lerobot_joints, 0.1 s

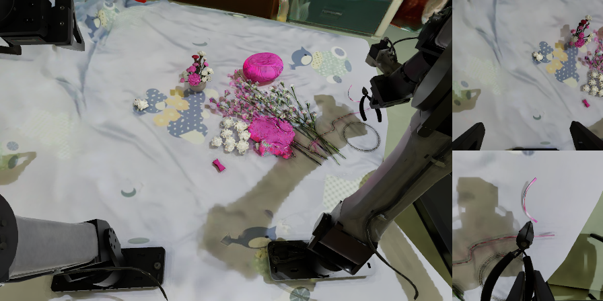R joints -35 108 79 -47 -8 -46, 345 -407 70, 27 0 -96, 19 -98 6, 11. L joints 13 77 98 -85 7 10, 272 243 305, 44 -2 -90, 1 -100 3, 92. Camera -80 -2 562, 52 -4 -85, -5 -100 2
{"right_j1.pos": -34.9, "right_j2.pos": 108.0, "right_j3.pos": 79.1, "right_j4.pos": -47.3, "right_j5.pos": -8.0, "right_j6.pos": -45.9, "right_grip.pos": 12, "left_j1.pos": 12.7, "left_j2.pos": 76.6, "left_j3.pos": 97.6, "left_j4.pos": -84.8, "left_j5.pos": 7.2, "left_j6.pos": 10.0, "left_grip.pos": 100}

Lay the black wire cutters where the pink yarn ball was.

{"right_j1.pos": -33.5, "right_j2.pos": 120.1, "right_j3.pos": 93.2, "right_j4.pos": -54.3, "right_j5.pos": -10.4, "right_j6.pos": -64.1, "right_grip.pos": 4, "left_j1.pos": 12.7, "left_j2.pos": 76.6, "left_j3.pos": 97.6, "left_j4.pos": -84.8, "left_j5.pos": 7.2, "left_j6.pos": 10.0, "left_grip.pos": 100}
